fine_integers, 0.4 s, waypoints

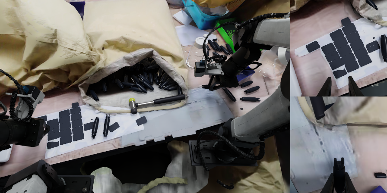R 227 -310 57, 7 27 -96, 96 -27 0, 17. L 159 276 97, 43 -12 -90, -33 -94 -3, 28. Camera -83 16 553, 53 -12 -84, -20 -98 1
22747,-30984,5651,-23508,-17868,-3315,1684,15871,27592,9747,29697,-5110,7045,2774

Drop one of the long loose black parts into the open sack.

22786,-31080,5914,-23528,-17878,-3231,0,17044,27692,9837,28925,-5736,7778,2874
